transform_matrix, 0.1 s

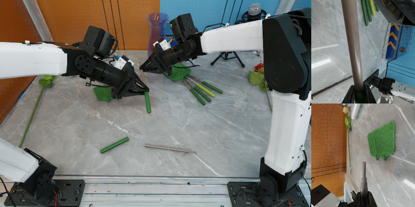R 379 48 154, 10 86 -49, 8 -50 -86, 9. L 261 40 155, 13 -79 -59, 6 -59 80, 13. Camera -157 -1 541, 68 1 -73, 1 -100 0
right matrix: 0.991 0.080 0.104 0.379 -0.050 -0.501 0.864 0.048 0.121 -0.862 -0.493 0.154; gripper: 0.009
left matrix: 0.989 0.059 0.133 0.261 0.142 -0.590 -0.794 0.040 0.032 0.805 -0.593 0.155; gripper: 0.013

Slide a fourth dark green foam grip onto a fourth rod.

right matrix: 0.992 0.073 0.105 0.380 -0.055 -0.501 0.864 0.047 0.116 -0.862 -0.493 0.155; gripper: 0.000
left matrix: 0.989 0.062 0.131 0.261 0.142 -0.591 -0.794 0.039 0.029 0.804 -0.594 0.155; gripper: 0.008
